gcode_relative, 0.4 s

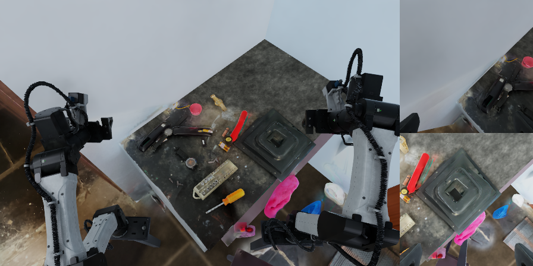R 281 -349 310, 46 2 -89, 2 -100 -2, 94. L 280 352 311, 83 -1 -56, 0 -100 1, 94. Camera -107 -3 936, 49 3 -87, 3 -100 -2

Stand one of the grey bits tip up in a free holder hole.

T1 G91 G1 X-1.0 Y38.7 Z-14.1 A-1.4 B2.2 C11.1 S90.3
T2 G91 G1 X-11.7 Y-37.0 Z-9.9 A0.2 B3.2 C-2.8 S90.4
